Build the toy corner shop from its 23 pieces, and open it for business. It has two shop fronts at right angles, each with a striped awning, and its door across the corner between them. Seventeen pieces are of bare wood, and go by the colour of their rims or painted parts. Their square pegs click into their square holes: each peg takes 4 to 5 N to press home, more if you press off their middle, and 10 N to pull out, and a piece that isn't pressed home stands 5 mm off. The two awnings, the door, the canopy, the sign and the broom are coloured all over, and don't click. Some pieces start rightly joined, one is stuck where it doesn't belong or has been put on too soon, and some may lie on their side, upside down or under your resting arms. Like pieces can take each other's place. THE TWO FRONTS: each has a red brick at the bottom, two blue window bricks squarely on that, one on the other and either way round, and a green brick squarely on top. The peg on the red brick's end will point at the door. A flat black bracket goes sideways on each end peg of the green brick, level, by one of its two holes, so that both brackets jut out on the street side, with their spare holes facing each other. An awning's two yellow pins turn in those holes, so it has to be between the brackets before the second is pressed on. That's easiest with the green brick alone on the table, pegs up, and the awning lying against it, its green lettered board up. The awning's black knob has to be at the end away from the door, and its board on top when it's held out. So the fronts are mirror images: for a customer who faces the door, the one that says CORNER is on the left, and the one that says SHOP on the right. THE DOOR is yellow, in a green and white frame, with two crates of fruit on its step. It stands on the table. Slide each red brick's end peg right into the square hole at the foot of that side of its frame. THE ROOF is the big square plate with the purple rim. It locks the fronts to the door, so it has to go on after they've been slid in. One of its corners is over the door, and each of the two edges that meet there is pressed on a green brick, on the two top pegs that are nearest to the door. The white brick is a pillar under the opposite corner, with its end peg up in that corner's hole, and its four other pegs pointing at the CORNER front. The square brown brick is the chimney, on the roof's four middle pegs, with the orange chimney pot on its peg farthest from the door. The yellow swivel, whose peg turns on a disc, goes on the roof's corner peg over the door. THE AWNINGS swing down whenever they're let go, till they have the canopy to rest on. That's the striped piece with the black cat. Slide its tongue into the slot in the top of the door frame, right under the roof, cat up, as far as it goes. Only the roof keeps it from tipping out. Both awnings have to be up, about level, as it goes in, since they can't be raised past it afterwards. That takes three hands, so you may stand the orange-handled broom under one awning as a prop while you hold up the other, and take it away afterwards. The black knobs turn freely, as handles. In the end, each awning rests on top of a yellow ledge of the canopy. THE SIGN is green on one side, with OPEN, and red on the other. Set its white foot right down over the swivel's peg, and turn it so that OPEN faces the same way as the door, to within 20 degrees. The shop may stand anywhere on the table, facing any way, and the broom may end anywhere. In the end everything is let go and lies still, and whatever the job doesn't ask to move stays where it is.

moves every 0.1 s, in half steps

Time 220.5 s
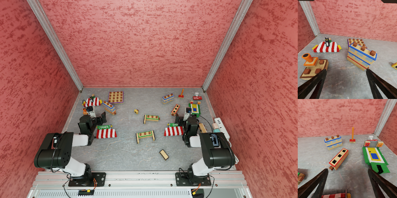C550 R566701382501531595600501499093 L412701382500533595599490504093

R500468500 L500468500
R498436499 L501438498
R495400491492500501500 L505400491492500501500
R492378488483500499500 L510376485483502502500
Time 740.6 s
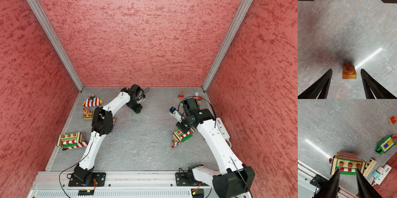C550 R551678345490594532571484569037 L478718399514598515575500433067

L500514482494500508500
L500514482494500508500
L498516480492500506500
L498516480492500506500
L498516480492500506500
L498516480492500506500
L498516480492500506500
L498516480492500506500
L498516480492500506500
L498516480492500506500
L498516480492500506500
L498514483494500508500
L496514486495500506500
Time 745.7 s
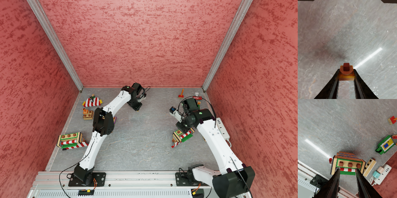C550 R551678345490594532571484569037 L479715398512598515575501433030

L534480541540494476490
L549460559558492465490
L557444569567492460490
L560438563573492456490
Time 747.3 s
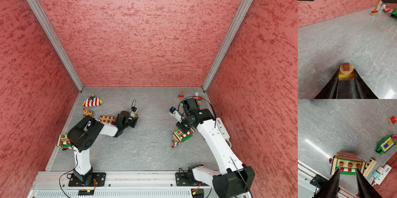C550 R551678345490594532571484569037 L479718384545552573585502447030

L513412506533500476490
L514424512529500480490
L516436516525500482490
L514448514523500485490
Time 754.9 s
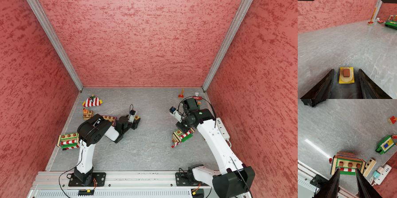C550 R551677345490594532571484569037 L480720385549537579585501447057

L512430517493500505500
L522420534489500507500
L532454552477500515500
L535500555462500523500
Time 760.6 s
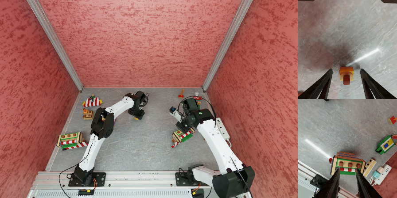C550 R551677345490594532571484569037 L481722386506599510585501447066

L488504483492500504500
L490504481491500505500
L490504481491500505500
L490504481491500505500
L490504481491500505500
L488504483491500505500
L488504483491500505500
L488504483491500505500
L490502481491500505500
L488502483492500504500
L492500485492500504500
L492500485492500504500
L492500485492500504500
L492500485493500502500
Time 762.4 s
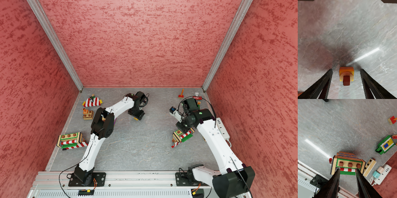C550 R551677345490594532571484569037 L480722385505599509585501447066

L495498491
L496498492
L496498492
L496498492
L496498492
L496498492
L495498493
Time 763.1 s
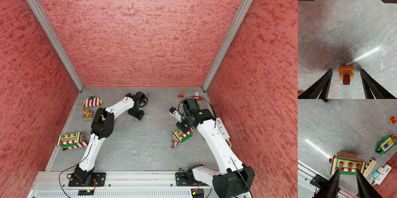C550 R551677345490594532571484569037 L480722384504600508585501447066

L498496496
hold
hold
hold
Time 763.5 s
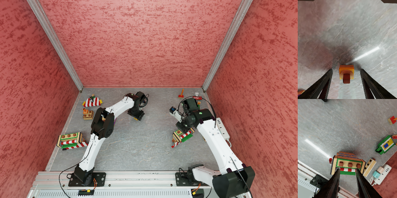C550 R551677345490594532571484569037 L480722384504600507585501447066

hold
L500498500501500498460
L500500500501500498460
L500500500500500500470
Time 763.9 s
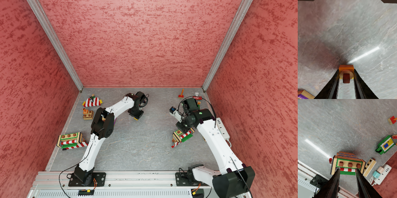C550 R551677345490594532571484569037 L480722384504600507585501447030

L500500500500500500488
L500500500501500498489
L500500500501500498489
hold
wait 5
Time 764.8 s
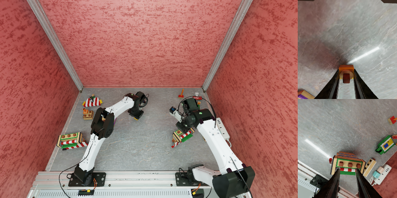C550 R551677345490594532571484569037 L480722384504600507585501447030

hold
hold
hold
L502468501
L502438504
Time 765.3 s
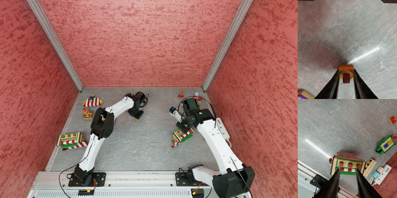C550 R551677345490594532571484569037 L480721384504600507585500447030

L489400504500496500490
L475378502500492500490
L447400482496484502490
L425416469495480503490
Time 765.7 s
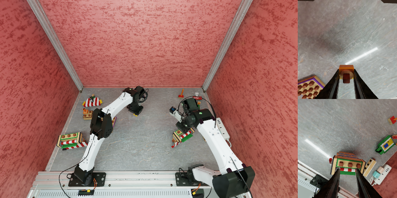C550 R551677345490594532571484569037 L478709384504600508586500449030

L410422464496474502490
L433432478501480498490
L441438477505480497490
L439448470505480497490
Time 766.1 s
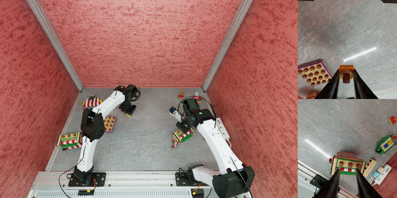C550 R551677345490594532571484569037 L466702378502600504591500458030

L428452461505478497490
L446450484511482496490
L449454483512480495490
L450464476512480495490
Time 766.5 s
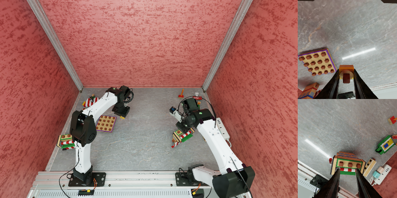C550 R551677345490594532571484569037 L457699372501600504594500467030

L435472459510478498490
L450470476510482498490
L453472482514482496490
L451484475513480497490
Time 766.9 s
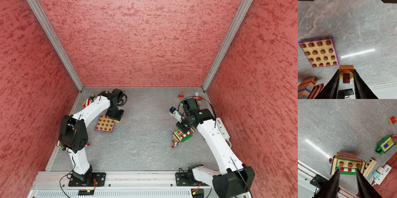C550 R551677345490594532571484569037 L448699364501600504597500476030

L442494460510480498490
L457486477511482499490
L468492494514488499490
L475502505513490497490
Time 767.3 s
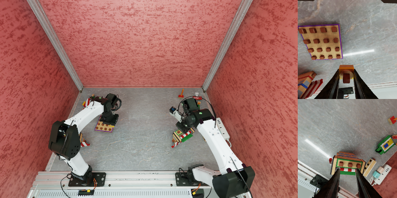C550 R551677345490594532571484569037 L441701357501600504599500483030

L473512504511492499490
L476506506511492499490
L484498510513494497490
L489492517513496497490
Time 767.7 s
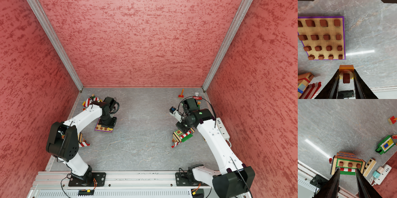C550 R551677345490594532571484569037 L438706355500600504599500486030

L490492518511498499490
L492494519511498499490
L492496516510500501490
L492498516508500499490
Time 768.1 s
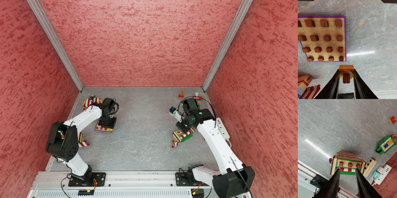C550 R551677345490594532571484569037 L437708355501600505599500487030

L492494516508500499490
L493490518508500499490
L494486516508500499490
L496486515507500501490
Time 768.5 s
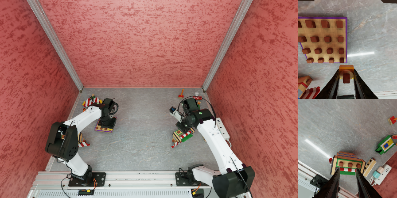C550 R551677345490594532571484569037 L437709356501600506599500488030

L495486512507500501490
L494486511
L494486511
L495484512506500499490
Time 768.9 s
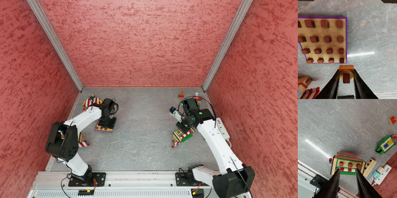C550 R551677345490594532571484569037 L437709356501600506599500488030

L495482512507502501490
L495482512507502501490
L495482512506500499490
L495482512506500499490
L495482512507502501490
L495482512507500501490
L490494512507502501490
L485502511507502501490
L481506510507502501490
L483500514507502501490
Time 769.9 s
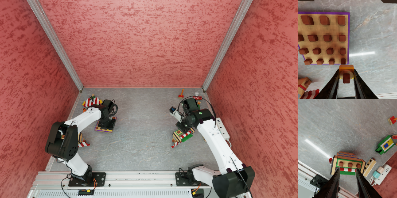C550 R551677345490594532571484569037 L435712355501600506599500488030

L487498518508502499490
L492498519508502499490
L493500515507502501490
L494502513507502501490
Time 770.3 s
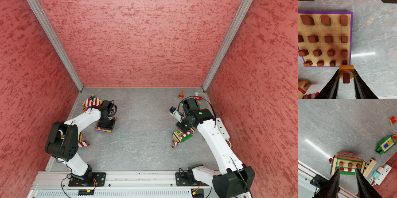C550 R551677345490594532571484569037 L434714355501600507599500488030

L496504515506502499490
L496500515
L494494516
L496494515
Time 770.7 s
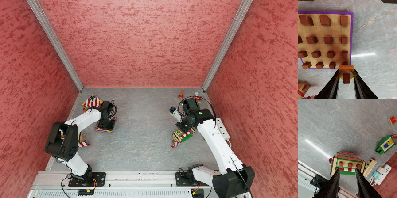C550 R551677345490594532571484569037 L434715356501600508599500488030

L495494512
L497494510
L497494510
L497494510
L497494510
L497494510
L497494510
L497494510
L498494509
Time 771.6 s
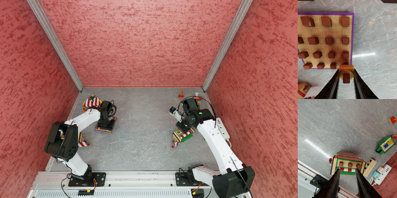C550 R551677345490594532571484569037 L434715356501600508599500487030

L501494508
L501494508
L501494508
L501494508
L501494508
L501494508
L502496507
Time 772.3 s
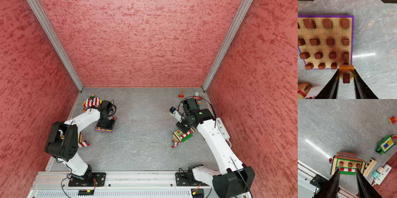C550 R551677345490594532571484569037 L434714357501600509599500487030

L502498504
hold
hold
hold
hold
L500502500
L498502499
hold
hold
hold
hold
L497500500
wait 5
L500502500
L500504500
L500506500
L500508500
L500506500
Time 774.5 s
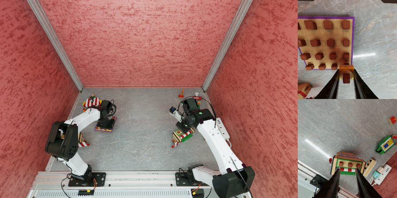C550 R551677345490594532571484569037 L433715357501600509599500487030

L498506499
L500506497
L500506497
L500506497
L498506496
L498506496
L498504496
L498504496
L499504494
L499504494
L500504497
L500504497
L500504497
L500504497
L500504497
L500504497
L499504494
L499504494
L499504494
L499504494
L499504494
L499504494
hold
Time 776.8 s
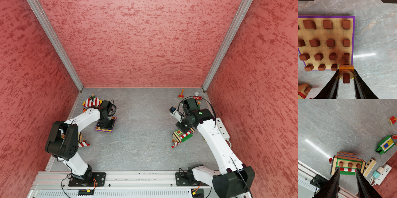C550 R551677345490594532571484569037 L433715357501600509599500487030

hold
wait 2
L500502497
L500504497499500502490
L500504497
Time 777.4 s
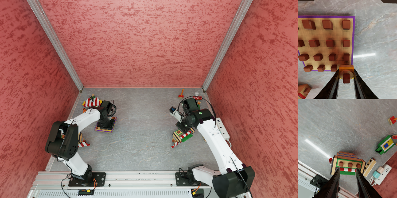C550 R551677345490594532571484569037 L433716357501600509599500487030

hold
L498504499
L500506500
L500508500
L500508500
L500508500
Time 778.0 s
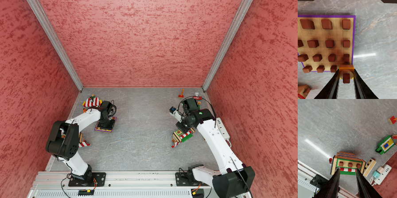C550 R551677345490594532571484569037 L433716357501600509599500487030

L502508501
L500508500
L500506500
hold
L501504498
L500504497
L500504497
L500504497
L500504497
L500504497
L500504497
L500504497
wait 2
L496516489496500502490
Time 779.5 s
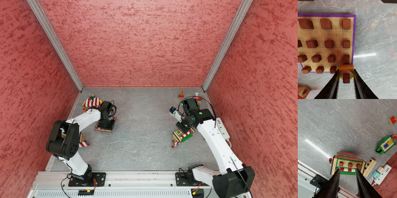C550 R551677345490594532571484569037 L433717357501600509599500487030

L494528479490500502490
L493534471485500503490
L491536461481500505490
L492536462481500505490
L492536462481500505490
L491536461481500505490
L491534461481500505490
L493526474486500504490
L496516483490500502490
L498508493496500502490
L500498503500500500490
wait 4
